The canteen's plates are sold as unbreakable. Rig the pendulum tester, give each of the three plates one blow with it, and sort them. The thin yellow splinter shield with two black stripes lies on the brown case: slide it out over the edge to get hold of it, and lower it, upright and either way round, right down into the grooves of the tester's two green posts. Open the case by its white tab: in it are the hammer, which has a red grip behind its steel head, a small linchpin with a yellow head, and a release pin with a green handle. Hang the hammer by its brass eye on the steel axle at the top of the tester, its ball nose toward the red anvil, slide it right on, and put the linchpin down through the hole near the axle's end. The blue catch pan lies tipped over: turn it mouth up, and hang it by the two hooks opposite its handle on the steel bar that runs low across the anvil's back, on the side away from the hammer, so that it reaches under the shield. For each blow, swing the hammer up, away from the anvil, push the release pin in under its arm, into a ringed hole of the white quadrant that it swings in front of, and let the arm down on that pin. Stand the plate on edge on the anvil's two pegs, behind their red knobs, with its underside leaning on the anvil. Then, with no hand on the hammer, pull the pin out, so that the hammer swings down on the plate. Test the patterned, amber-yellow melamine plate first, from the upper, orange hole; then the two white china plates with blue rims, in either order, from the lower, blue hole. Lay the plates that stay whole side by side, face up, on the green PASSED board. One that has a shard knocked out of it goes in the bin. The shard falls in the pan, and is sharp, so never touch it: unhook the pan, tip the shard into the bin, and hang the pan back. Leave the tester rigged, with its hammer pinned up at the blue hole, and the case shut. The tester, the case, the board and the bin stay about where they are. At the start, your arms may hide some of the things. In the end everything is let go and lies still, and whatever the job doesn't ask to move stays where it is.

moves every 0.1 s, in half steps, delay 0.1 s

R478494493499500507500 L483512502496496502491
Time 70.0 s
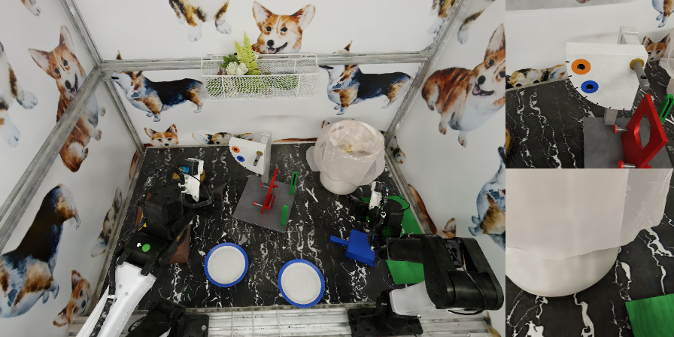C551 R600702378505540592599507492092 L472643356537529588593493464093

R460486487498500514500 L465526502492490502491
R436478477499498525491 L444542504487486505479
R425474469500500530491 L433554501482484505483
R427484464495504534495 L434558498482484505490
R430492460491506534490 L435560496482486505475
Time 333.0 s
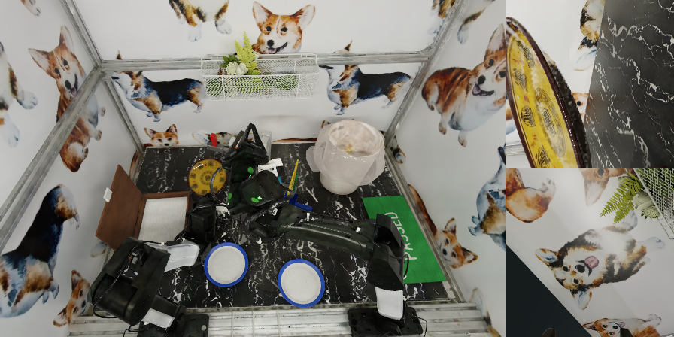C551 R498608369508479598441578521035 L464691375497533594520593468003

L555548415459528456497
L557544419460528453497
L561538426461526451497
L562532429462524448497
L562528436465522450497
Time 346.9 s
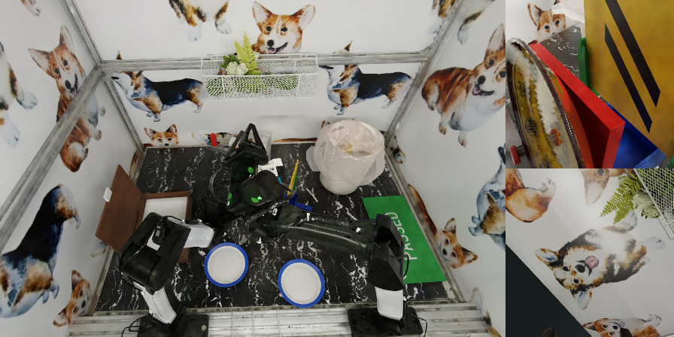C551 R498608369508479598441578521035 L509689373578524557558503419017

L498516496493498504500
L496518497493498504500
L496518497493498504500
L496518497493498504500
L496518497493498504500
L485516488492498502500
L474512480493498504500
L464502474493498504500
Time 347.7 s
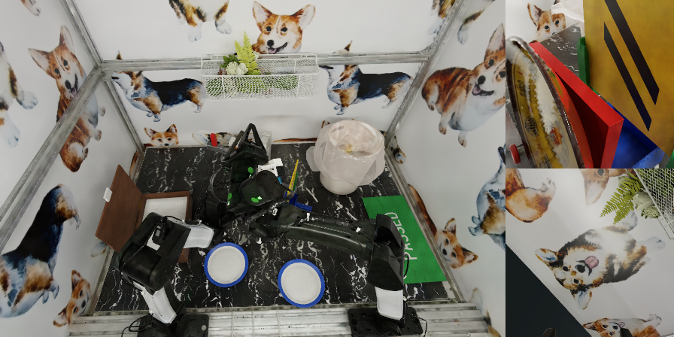C551 R498608369508479598441578521035 L508692372578526557559502419017

L462482470
L459480469492500493500
L454494468484500486500
L451514471468500478508
L455520474460498471508
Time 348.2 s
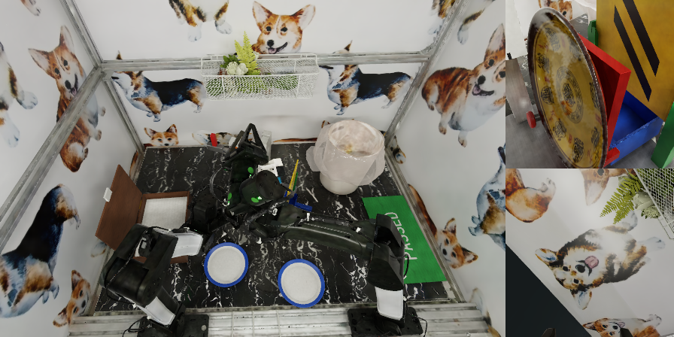C551 R498608369508479598441578521035 L497692368576527558562495421020

L460510480459498465507
L467506484457498461500
L469502493457496461506
L472506499453496461505
R491516505499500498500 L473508505451496462505
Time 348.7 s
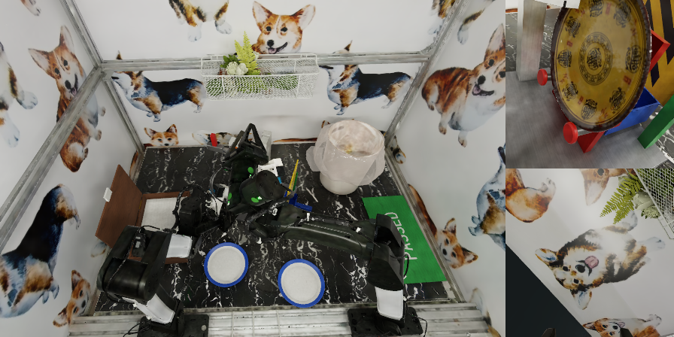C551 R498608369508479598441578521035 L488694367578526557562465430031

R480532508497502495500 L476506510449496463500
R467556515494502489505 L480498517455496465506
R453582522493502481505 L485490523458496468505
R451588523492502480500 L488492520461496473500
R453590522492504480500 L490496519462498475506
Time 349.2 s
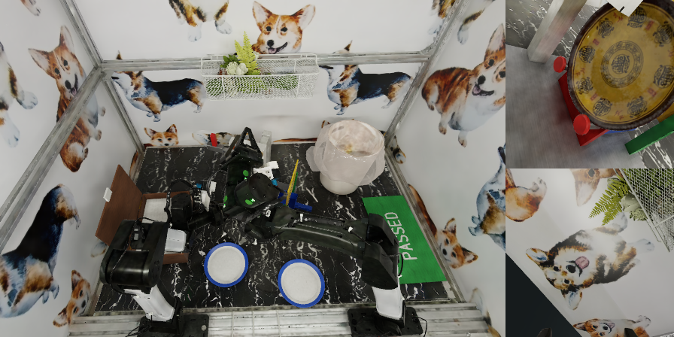C551 R493616371507481598445581520039 L482695371580524555556438445037

R459590521492504480500 L488498520460498476506
R463588519492504480500 L489498522460496476500
R465592520492504480506 L489496522458496476500
R467596519492506477506 L489494522458496476500
R467596519492506477500 L489496522458496476500
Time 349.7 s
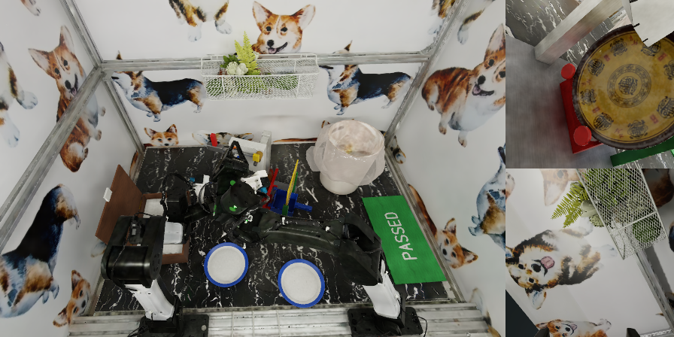C551 R486631374505484599454588516045 L479693376581523554549422460042

R470602520492506477500 L487496523456496476500
R473600518491506478500 L488496524452496473500
R483578515493506483500 L490496519458496476500
R487572514494506485500 L491496518461496477500
R490568512495506487500 L492498515461496477500
